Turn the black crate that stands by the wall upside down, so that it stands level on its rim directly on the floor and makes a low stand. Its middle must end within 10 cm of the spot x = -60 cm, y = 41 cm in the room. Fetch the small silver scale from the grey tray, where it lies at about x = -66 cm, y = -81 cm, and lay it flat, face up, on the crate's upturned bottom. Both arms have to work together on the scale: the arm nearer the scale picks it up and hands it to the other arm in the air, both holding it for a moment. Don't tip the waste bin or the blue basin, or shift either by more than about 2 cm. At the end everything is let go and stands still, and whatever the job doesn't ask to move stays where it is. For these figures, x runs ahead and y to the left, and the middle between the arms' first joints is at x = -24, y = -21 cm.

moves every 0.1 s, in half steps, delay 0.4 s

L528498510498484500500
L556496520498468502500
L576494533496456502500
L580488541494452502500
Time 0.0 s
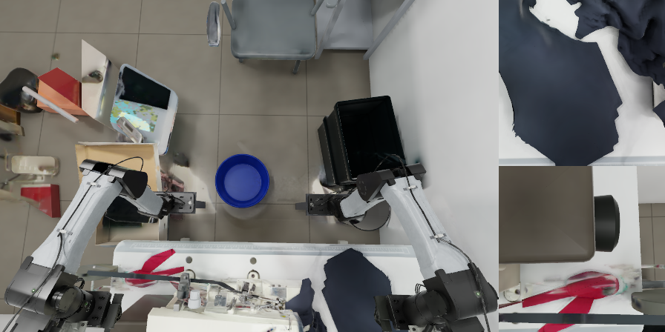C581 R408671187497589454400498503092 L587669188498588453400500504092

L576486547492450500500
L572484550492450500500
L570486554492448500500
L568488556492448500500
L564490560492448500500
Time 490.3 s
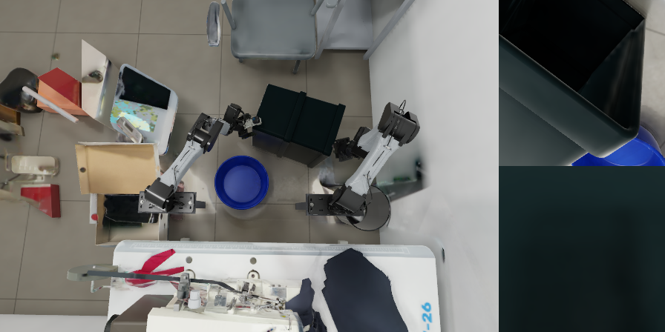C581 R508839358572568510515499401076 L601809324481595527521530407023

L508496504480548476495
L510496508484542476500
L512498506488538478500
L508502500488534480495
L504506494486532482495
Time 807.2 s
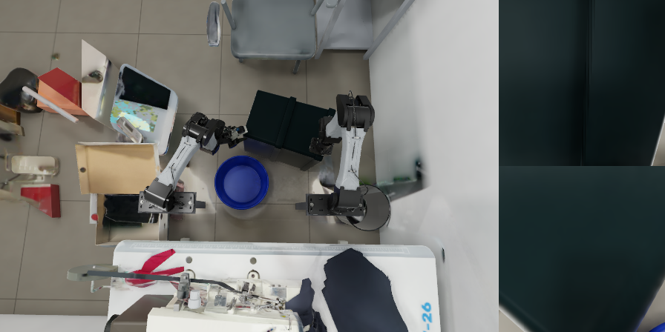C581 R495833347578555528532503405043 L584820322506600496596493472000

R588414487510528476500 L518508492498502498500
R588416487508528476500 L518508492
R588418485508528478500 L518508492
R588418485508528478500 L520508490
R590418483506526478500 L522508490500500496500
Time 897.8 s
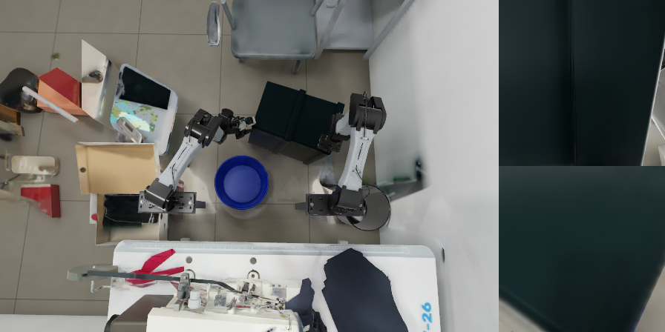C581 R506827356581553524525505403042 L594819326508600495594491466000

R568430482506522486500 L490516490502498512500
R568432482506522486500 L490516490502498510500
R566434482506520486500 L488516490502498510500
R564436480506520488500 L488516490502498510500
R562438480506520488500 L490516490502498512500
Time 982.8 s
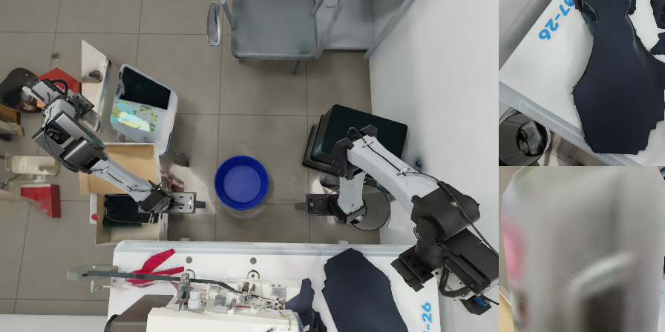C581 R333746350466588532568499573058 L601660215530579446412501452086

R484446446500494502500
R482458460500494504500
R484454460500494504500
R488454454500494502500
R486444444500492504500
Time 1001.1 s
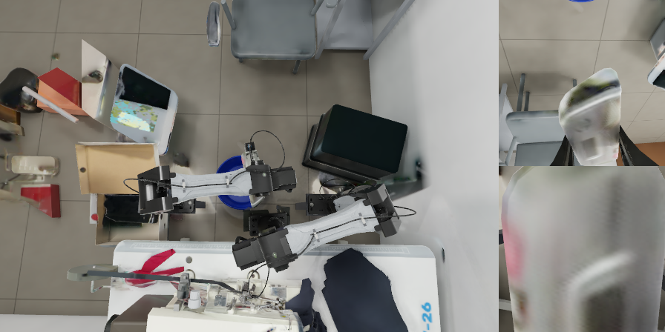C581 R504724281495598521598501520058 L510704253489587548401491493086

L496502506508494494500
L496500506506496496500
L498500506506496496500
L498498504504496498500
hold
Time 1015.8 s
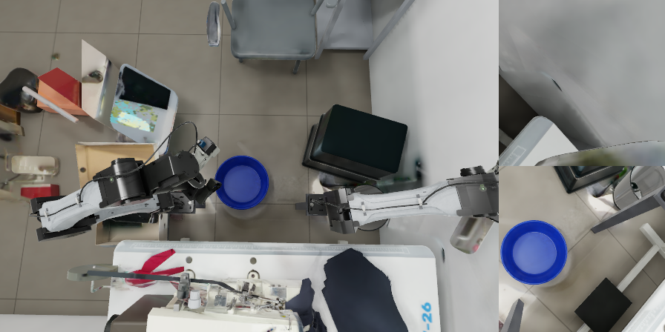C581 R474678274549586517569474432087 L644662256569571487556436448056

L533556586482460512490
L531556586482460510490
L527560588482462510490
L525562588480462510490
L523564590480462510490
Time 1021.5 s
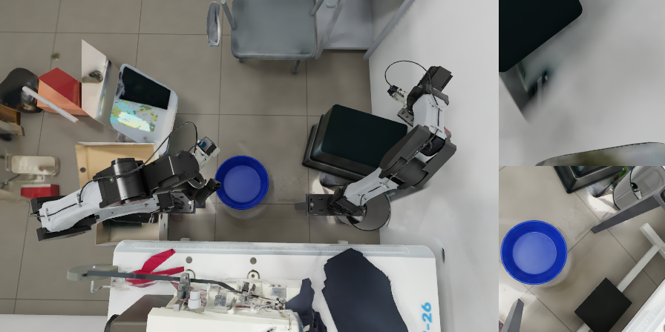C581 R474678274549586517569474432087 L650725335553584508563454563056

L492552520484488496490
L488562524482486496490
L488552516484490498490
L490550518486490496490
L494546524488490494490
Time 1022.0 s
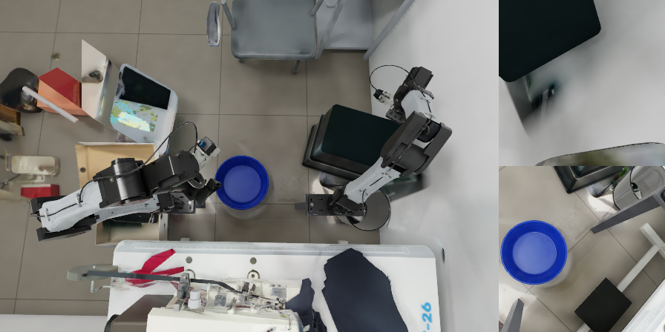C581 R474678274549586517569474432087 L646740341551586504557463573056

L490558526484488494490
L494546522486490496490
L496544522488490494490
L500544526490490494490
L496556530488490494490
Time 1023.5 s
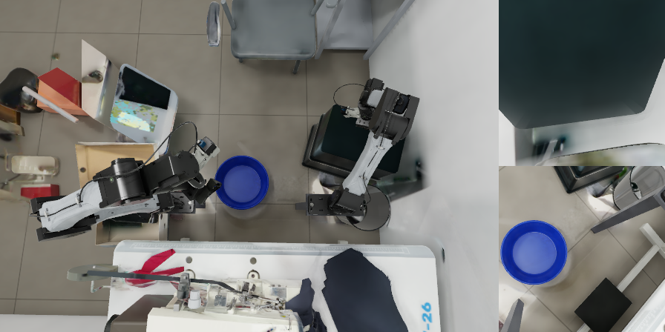C581 R474678274549586517569474432087 L634783346546588489540490591056

L500532500490496494490
L502528504492496492490
L502524502492496492490
L502520498492496492490
L504516500494496492490
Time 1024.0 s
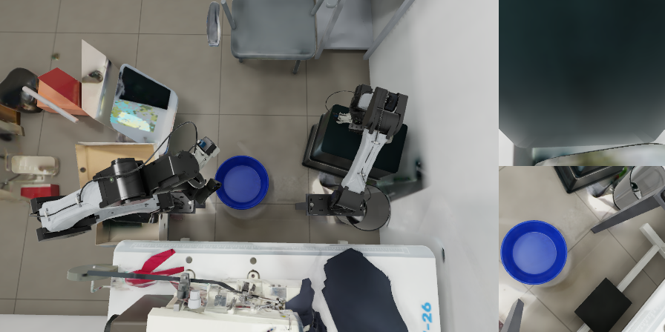C581 R474678274549586517569474432087 L630795345547587485535498594056

L506512502496498492490
L506510502496498492490
L504510502496498492490
L504510500494498494490
L506506500494498494490
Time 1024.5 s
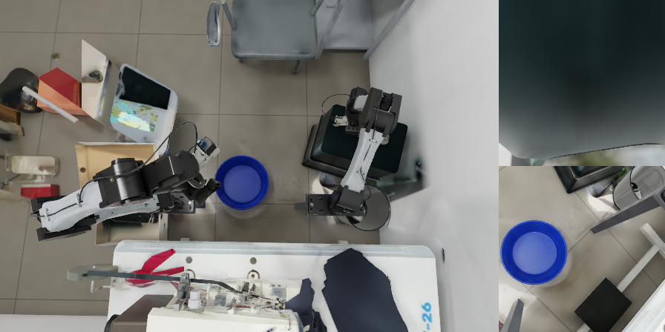C581 R474678274549586517569474432087 L629801344547587483532501595056

L508502502496500494490
L508498502496500492490
L508496502496500492490
L508496500496500494490
L508496498496500494490
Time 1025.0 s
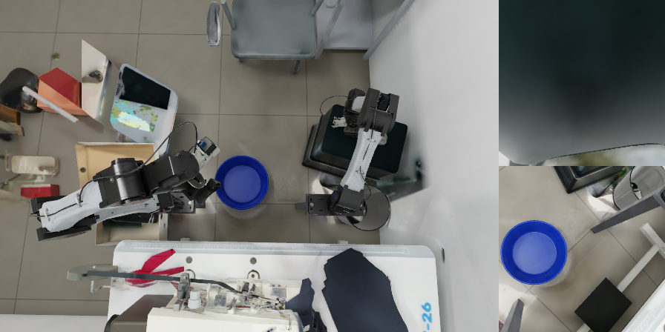C581 R474678274549586517569474432087 L628804344547587483531502595056

L506496498498500494490
L504498496
L502498496
hold
hold
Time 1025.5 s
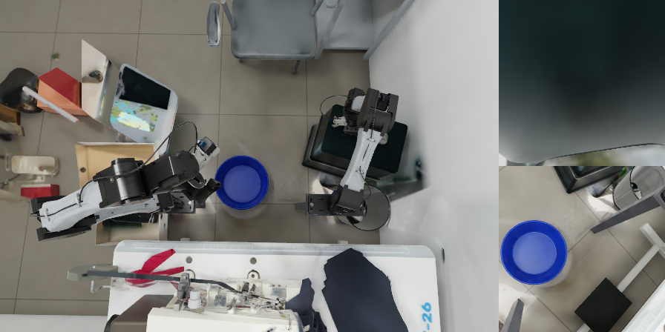C581 R474678274549586517569474432087 L629804345549586483531501595056

hold
hold
L500512500
L500524500
L498538500
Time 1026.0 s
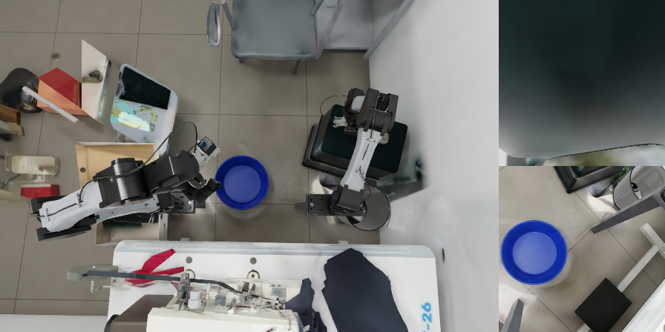C581 R474678274549586517569474432087 L629804344550585483531501595056

L498546498
L500532502
L502526506
L502522512
L504516514
L502518508
L502518506
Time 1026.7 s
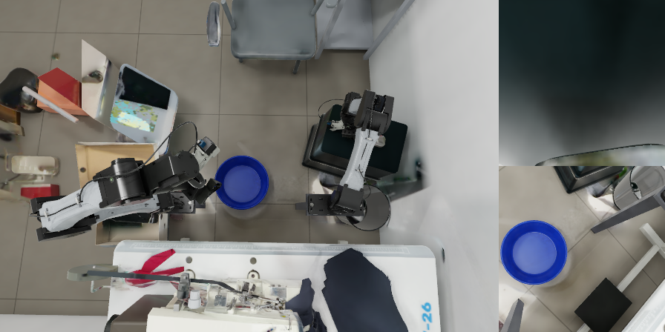C581 R474678274549586517569474432087 L629811342549585480531505595056

L502514508
L500512508
L502510508
L502510508
L502510508
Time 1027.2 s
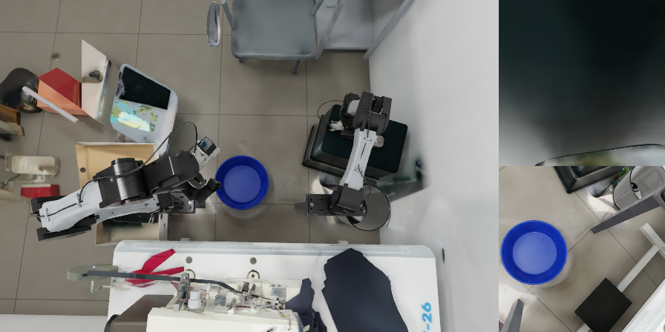C581 R474678274549586517569474432087 L629814343550585481531504595056

L502510506
L502508508
L500510504
L500512502
L500512500
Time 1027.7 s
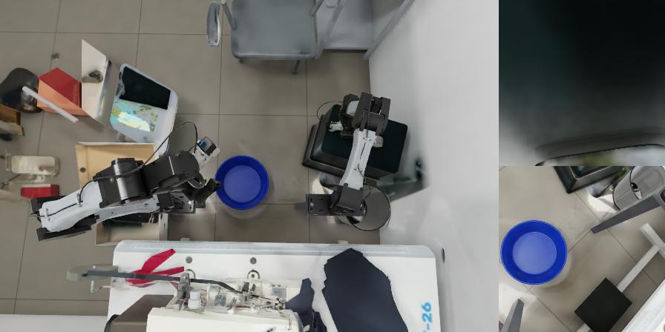C581 R474678274549586517569474432087 L629816343550585481531504595056

L498512500
L498512498
L498512498
L498512496
L498512496
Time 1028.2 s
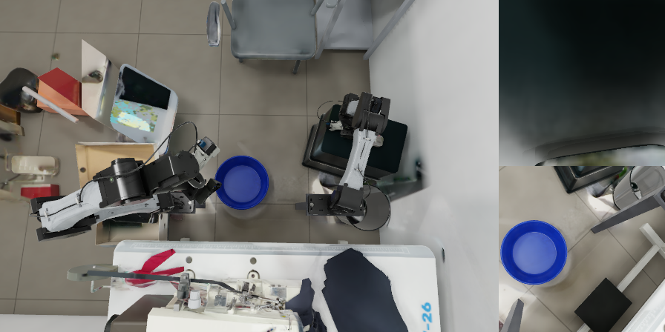C581 R474678274549586517569474432087 L629816344550585482530503595056

L498512496
L498512496
L498512496
L498512496
L498512496
L498512494
L498512494
L496512494
L496512494
L496508496
L494502500
L494504500500502500525
L496504500500502500525
L492506496500504504515
L488510490498504508500
L486512488498504510500
L486512488498502510500
L484500490500502510500
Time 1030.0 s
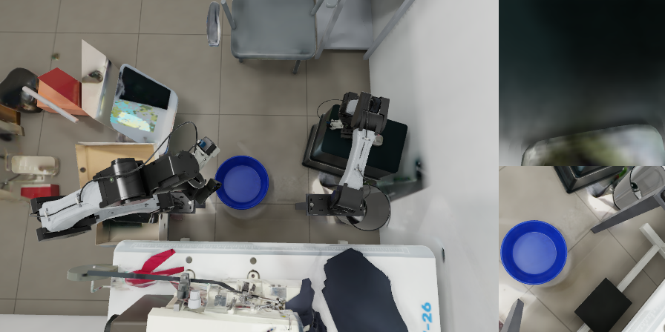C581 R474678274549586517569474432087 L630816346553583483530501596079

L482488490500502510500
L478466492498500510500
L476444494498500510500
L474410510500498508500
L476380534508498504500
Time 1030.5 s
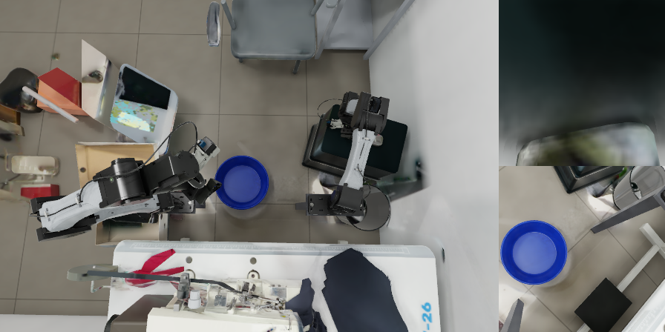C581 R474678274549586517569474432087 L630816346554583483531500595079

L474364544512498502500
L474362546512500502500
L474368534510500502500
L474372524510500502500
L478372510510500504500
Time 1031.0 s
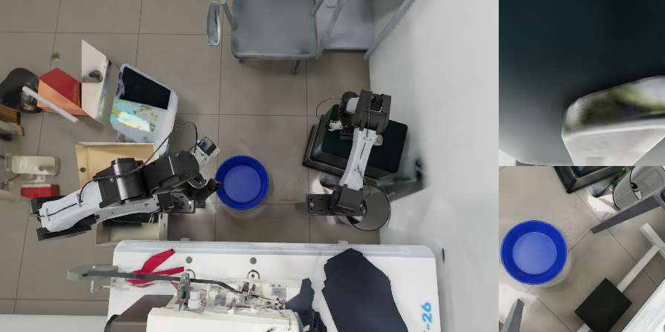C581 R474678274549586517569474432087 L626809341551583477531507595079

L480372502510500504500
L484382500510500504500
L486394498510500502500
L488414498508500504500
L488428496506500504500
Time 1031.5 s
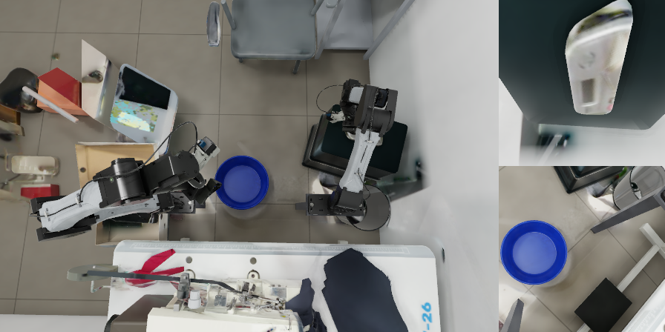C581 R474678274549586517569474432087 L622788345552583478531506595079

L492448500506500504500
L492460502506500504500
L492468502506500504500
L492468502506498504500
L492468504506498504500
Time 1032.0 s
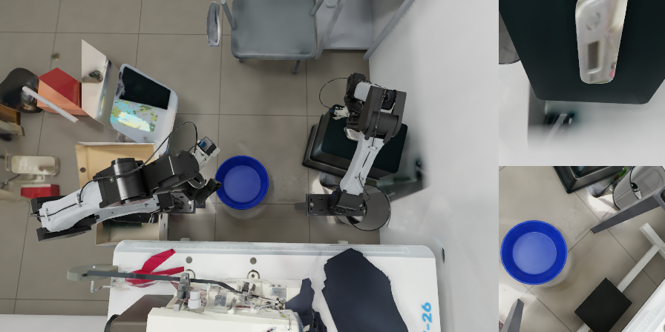C581 R474678274549586517569474432087 L621772343552583479531504595079

L492468504506498504500
L494470510508498502500
L496480506
L496494500
hold
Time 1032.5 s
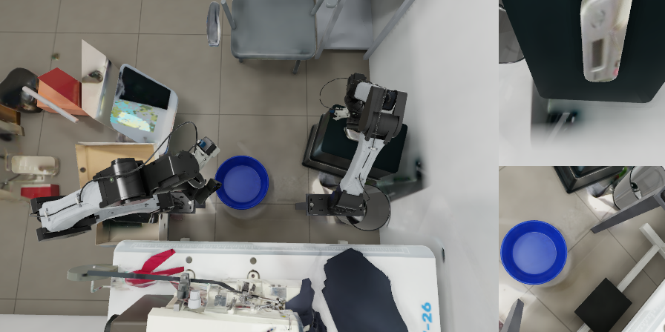C581 R474678274549586517569474432087 L620771342551583479532505595079

hold
hold
hold
hold
hold
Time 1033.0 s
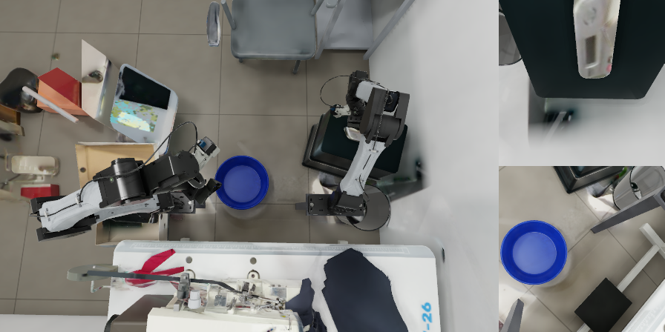C581 R474678274549586517569474432087 L620767343550584482531502595079

hold
hold
hold
hold
hold
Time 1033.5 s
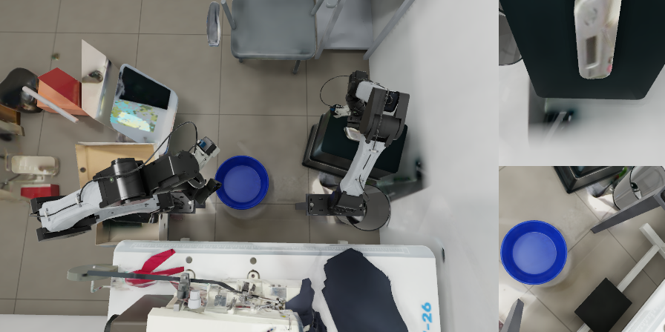C581 R474678274549586517569474432087 L619767343550584482531502595079

hold
hold
hold
hold
hold
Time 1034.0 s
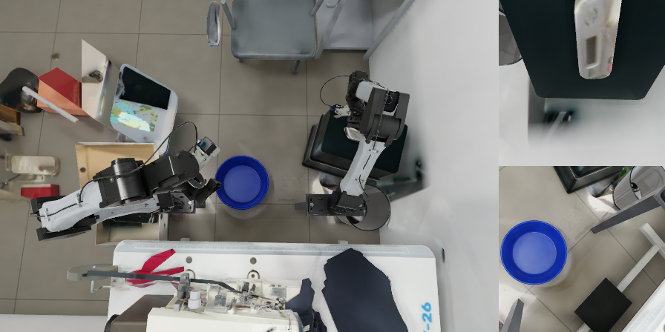C581 R474678274549586517569474432087 L619767343550584482531502595079

done
